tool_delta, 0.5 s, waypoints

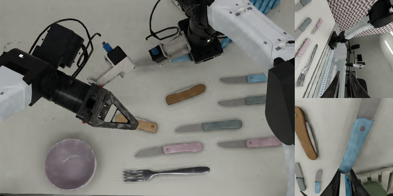R 107 807 386, 1 100 5, -37 -4 93, 20. L -36 658 175, 89 20 -40, 9 -96 -27, 20. Camera 853, -1 95 32, 100 1 0

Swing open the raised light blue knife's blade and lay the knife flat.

R498483530510502502480 L500500500500500500499
